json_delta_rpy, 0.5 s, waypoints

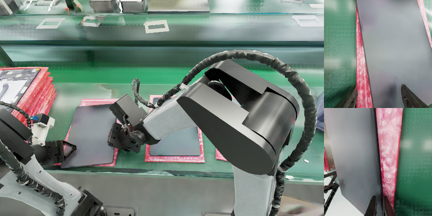R 223 186 21, 15 63 -76, 3 -77 -63, 12. L 195 344 25, 59 -27 -76, -3 -95 32, 66. Camera -79 -8 573, 64 7 -76, 6 -100 -3

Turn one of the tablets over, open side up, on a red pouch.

{"right": {"position": {"x": -16.8, "y": 36.6, "z": -6.1}, "rotation": {"roll": -0.6, "pitch": 1.0, "yaw": 0.1}}, "left": {"position": {"x": 0.0, "y": 8.2, "z": -4.3}, "rotation": {"roll": 2.6, "pitch": 1.2, "yaw": 1.7}, "grip": 0.70}}
